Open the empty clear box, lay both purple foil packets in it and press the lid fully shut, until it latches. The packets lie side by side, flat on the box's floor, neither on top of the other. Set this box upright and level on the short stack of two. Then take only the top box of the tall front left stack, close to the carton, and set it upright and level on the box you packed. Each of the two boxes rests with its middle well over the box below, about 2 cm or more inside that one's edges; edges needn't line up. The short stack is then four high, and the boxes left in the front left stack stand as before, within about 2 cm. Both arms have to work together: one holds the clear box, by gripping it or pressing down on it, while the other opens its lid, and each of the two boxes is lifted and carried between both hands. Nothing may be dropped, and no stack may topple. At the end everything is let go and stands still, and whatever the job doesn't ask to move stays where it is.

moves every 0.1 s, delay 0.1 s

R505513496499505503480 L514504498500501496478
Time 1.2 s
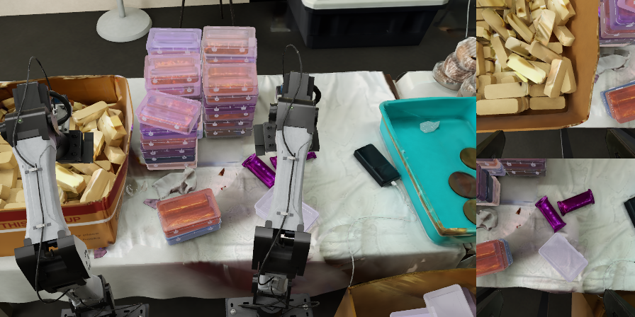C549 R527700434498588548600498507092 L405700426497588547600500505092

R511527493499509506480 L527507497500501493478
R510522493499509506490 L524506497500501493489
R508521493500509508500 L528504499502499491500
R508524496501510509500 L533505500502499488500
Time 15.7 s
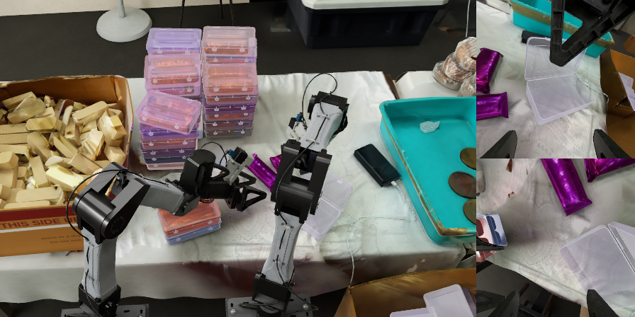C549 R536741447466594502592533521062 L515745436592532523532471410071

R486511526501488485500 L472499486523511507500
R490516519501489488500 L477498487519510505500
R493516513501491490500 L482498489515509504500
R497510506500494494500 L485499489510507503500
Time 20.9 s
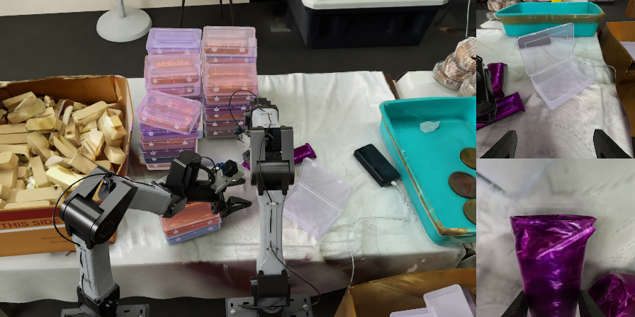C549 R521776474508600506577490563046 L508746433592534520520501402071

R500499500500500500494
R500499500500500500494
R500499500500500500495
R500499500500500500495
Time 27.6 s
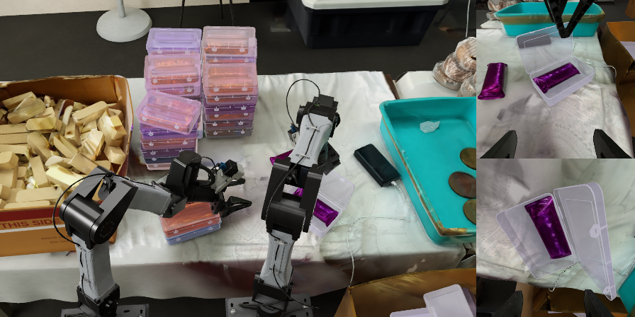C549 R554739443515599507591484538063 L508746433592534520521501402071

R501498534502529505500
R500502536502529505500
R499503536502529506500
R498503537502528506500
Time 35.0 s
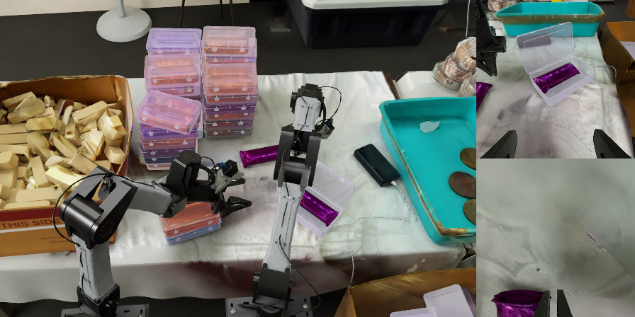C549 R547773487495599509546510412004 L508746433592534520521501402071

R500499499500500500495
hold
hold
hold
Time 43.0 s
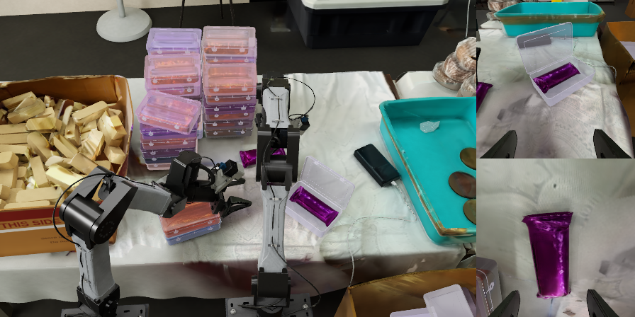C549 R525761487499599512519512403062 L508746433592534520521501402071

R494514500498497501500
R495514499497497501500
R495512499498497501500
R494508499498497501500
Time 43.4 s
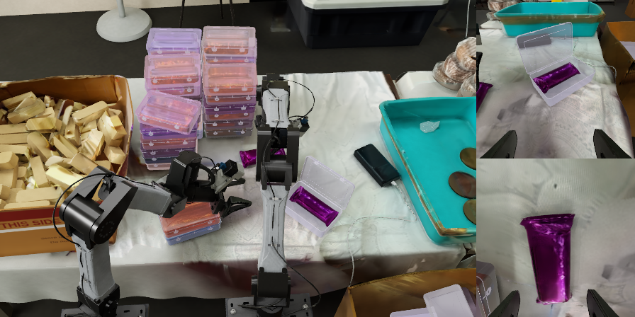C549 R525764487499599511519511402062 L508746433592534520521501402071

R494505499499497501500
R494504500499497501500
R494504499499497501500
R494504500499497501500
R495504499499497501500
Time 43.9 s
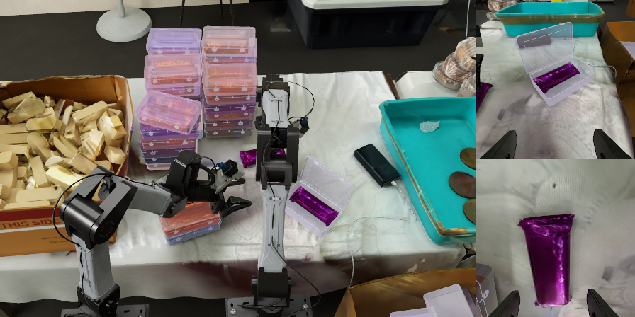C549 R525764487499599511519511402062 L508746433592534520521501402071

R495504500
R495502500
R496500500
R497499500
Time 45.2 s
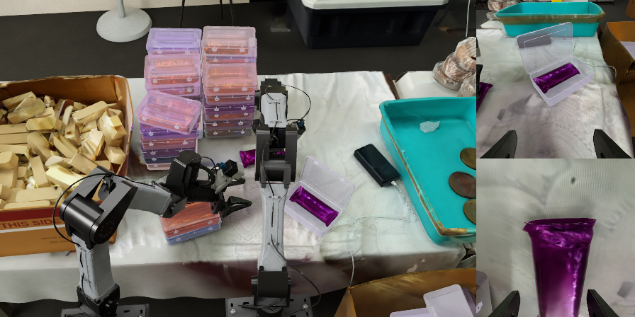C549 R524772489497599511524511404062 L508746433592534520521501402071

R499507499
R500503499
R500502499499500500495
R500502499499500500495
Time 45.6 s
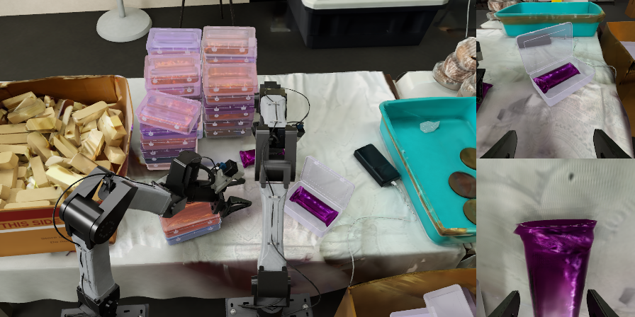C549 R523773489497599510524510404060 L508746433592534520521501402071

R500501500500500500494
R500500500500500500494
R500500500500500500494
R500500500500500500494
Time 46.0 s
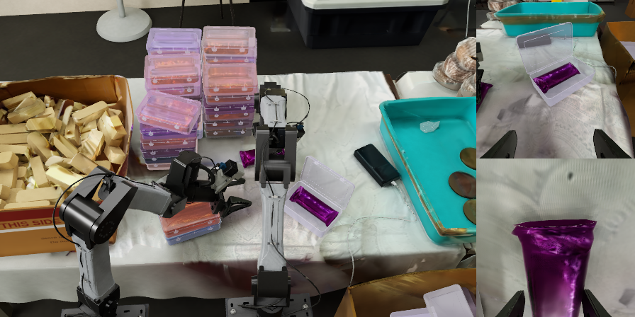C549 R523773489497599510524510404051 L508746433592534520521501402071

R500500500500500500494
R500500500500500500494
R500500500500500500494
R500500500500500500494
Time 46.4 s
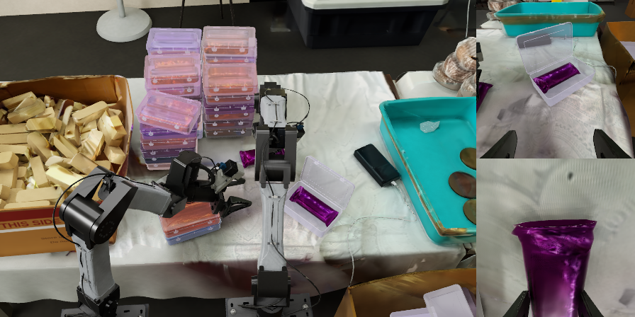C549 R523773489497599510524510404043 L508746433592534520521501402071

R500500500500500500494
R501500500500500500495
R501500500500500500495
R500475500503501500507
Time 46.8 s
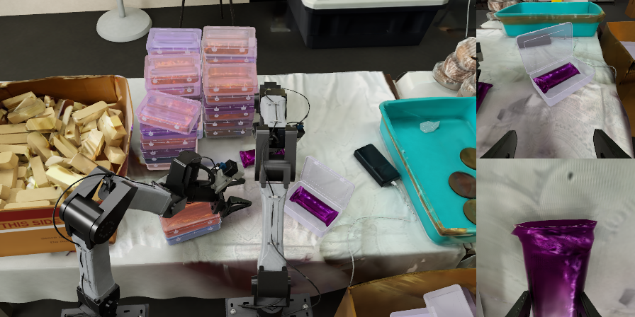C549 R523773489497599510524510404042 L508746433592534520521501402071

R500451500506503500500
R498435485507510500500
R497420475511516499500
R497430481511515499500
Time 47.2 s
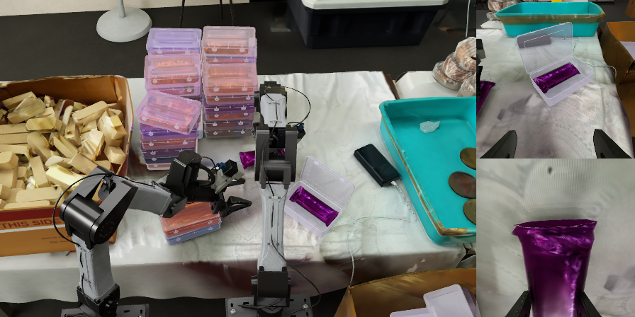C549 R522765483497600508520509402042 L508746433592534520521501402071

R497440476510519499500
R498454466506523500500
R501459457505527500500
R505452459507529500500
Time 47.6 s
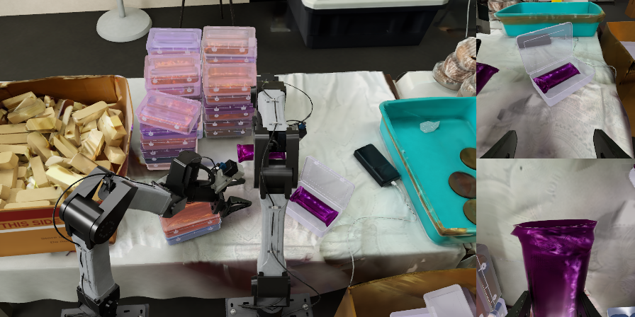C549 R520753474499599512505512401042 L508746433592534520521501402071

R518459464509530499500
R528470466508529498500
R527482474506524498500
R534487477506524498500
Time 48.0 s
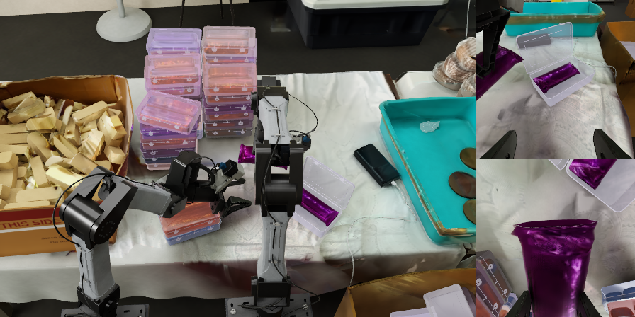C549 R523744461502599516481516403042 L508746433592534520521501402071

R537488476506524498500
R534487477506522498500
R535487476507522497500
R535489474507522497500
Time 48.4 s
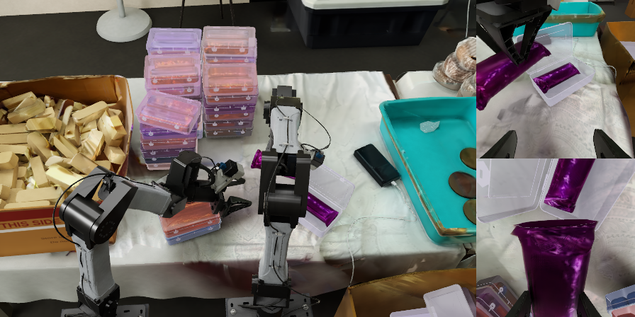C549 R532744453506598517460518410042 L508746433592534520521501402071

R532491475505519497500
R532494476505518497500
R532499476506517496500
R532504475505517496500
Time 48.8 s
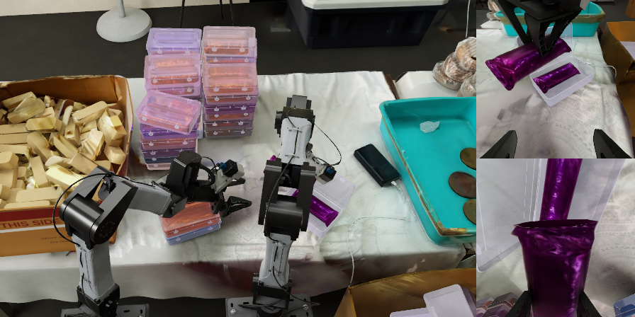C549 R541746445510598518446520418042 L508746433592534520521501402071

R529504477504514496500
R524502482504511497500
R518503486502509497500
R514503489502507498500
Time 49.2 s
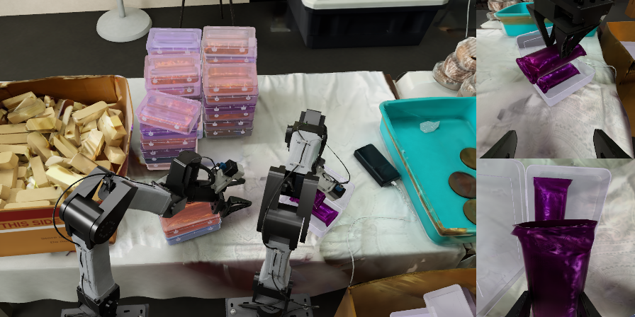C549 R547750439512598517438521424042 L508746433592534520521501402071

R511502491501505498500
R511501492501505498500
R510500494502504498500
R510501494502504498500
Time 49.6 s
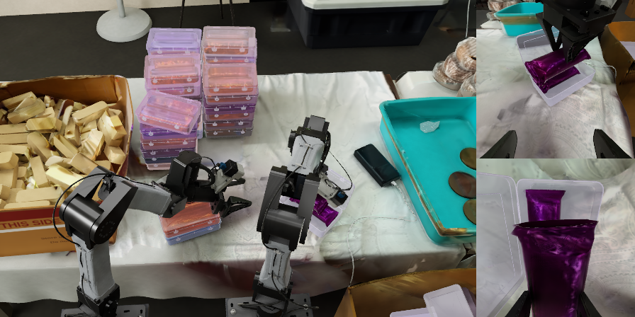C549 R549753437512598515436519426042 L508746433592534520521501402071

R509501493501504498500
R508501493501504498500
R508500495501503498500
R508498496502503498500
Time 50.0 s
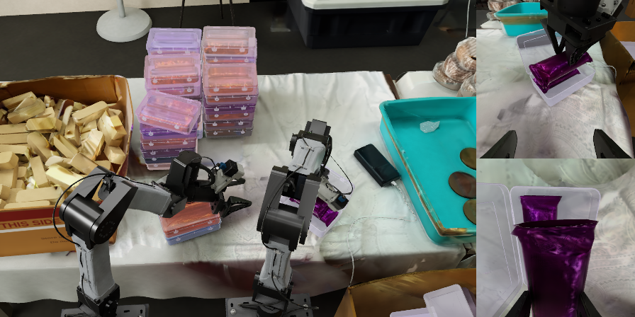C549 R549756436512598514435518427042 L508746433592534520521501402071

R507496498502503498500
R507495497502502498500
R506495498502502498500
R506495498502502498500
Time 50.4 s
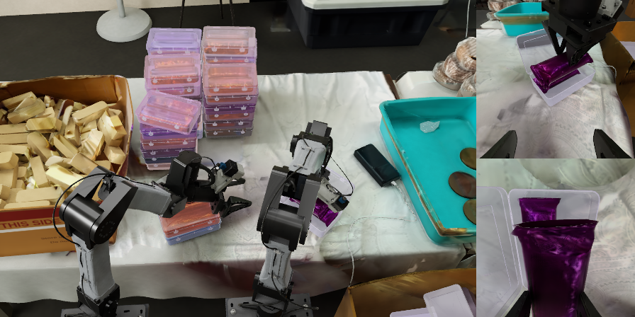C549 R550756435512598514434518427042 L508746433592534520521501402071

R505494499502502498500
R504494499
R503495499
R502497500
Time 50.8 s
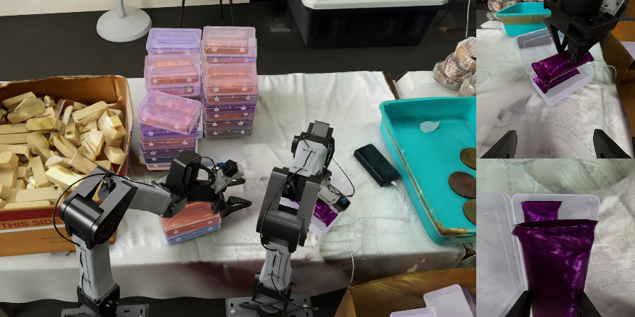C549 R551755435513598515433520428042 L508746433592534520521501402071

hold
hold
hold
hold
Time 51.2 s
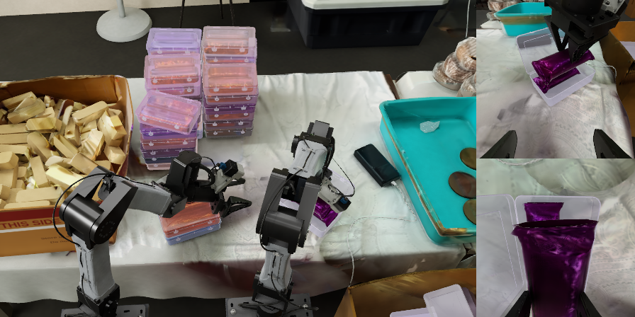C549 R551755435514598515433521428042 L508746433592534520521501402071

R499515499498500502500
R499530497495500503500
R497539494493500505500
R494541492491500506500
R492537491493500506500
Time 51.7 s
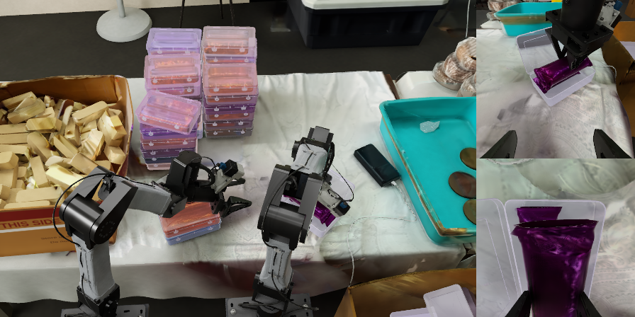C549 R552762434513598513433518428042 L508746433592534520521501402071

R487525490493499507500
R481517487492498508500
R483515491494499507500
R486517494495499506500
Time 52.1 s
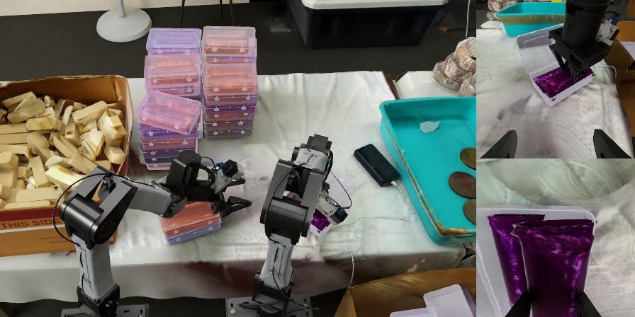C549 R550768432510599508432513428042 L508746433592534520521501402071

R489516496496499505514
R490514498496499505511
R491509502497499505505
R492503506498499504500
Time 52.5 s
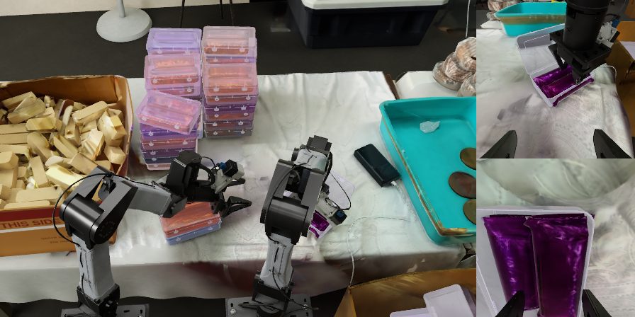C549 R550768432510599508432513428053 L508746433592534520521501402071

R493483507501498503500
R493463508504498502500
R495444510505497500500
R498432513507495498500
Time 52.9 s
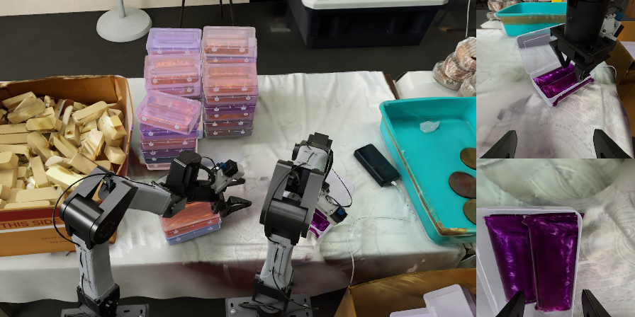C549 R549763431508600506431510428053 L508746433592534520521501402071

R506440517504494498500
R512451518500493498500
R521469525500491496495
R528485530500489495495
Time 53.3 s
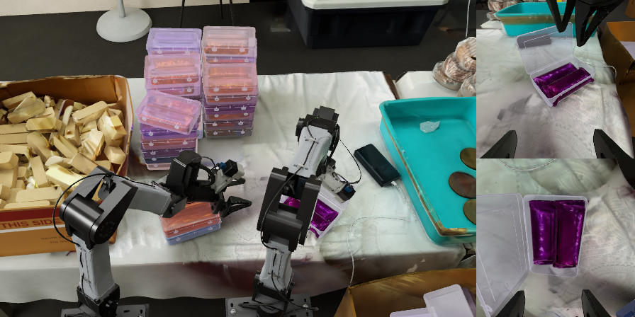C549 R552742435511599510434515426052 L508746433592534520521501402071

R528495528498489495494
R527499527498488496494
R525501525499489496494
R522502522499490496494
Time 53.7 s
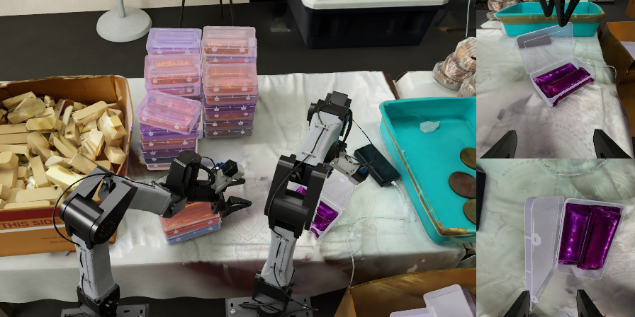C549 R561739444515598513441519421043 L508746433592534520521501402071

R518503520500491497494
R516502519500492497494
R511503514500494498494
R510502512500495498494
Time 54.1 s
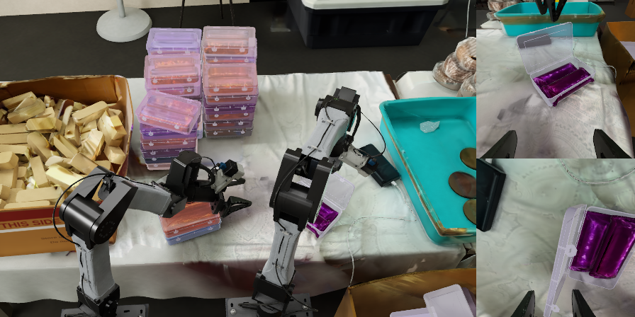C549 R567740449517597514447522418033 L508746433592534520521501402071

R509501511500495498494
R510501511500495498494
R510501511499495498494
R510501511499495498494
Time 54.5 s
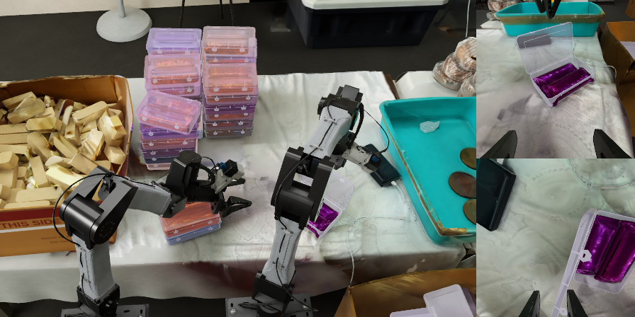C549 R569739450519597516450523417025 L508746433592534520521501402071

R510501511500495498494
R508502508499496499494
R506503507499497500494
R503504507499497500494
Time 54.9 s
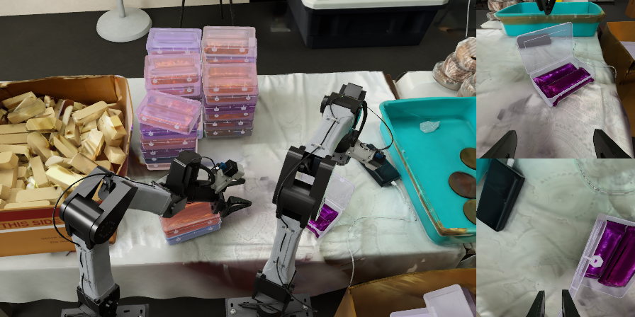C549 R571738452520596517452525416016 L508746433592534520521501402071

R502504506499497500495
R502504506499498500495
R501504505499498500495
R501504504499498501495
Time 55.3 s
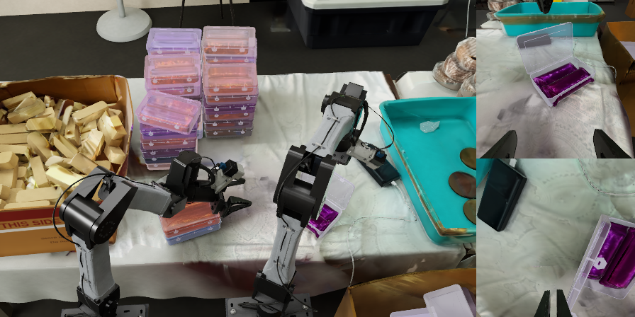C549 R571738452520597517453525415006 L508746433592534520521501402071

R500502503
R500501502
hold
hold
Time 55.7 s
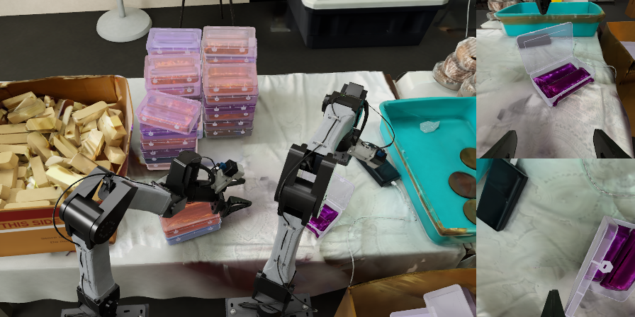C549 R572739453520597516455524414000 L508746433592534520521501402071

hold
R498511496502496498500
R496522492504492495500
R482527481503485494500
R471520474504481492500
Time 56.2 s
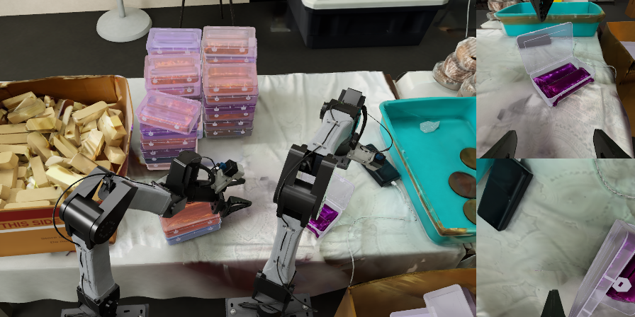C549 R572745454522595521459529413000 L508746433592534520521501402071

R475506480504484493500
R471501477503485494500
R469502474504485493500
R467503471504485494500
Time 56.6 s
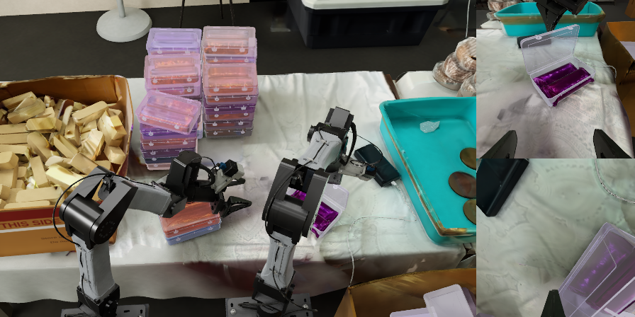C549 R566749447525592530475536410000 L508746433592534520521501402071

R468507471505484494500
R469513471506484494500
R469518471504484495500
R471524474504484495500
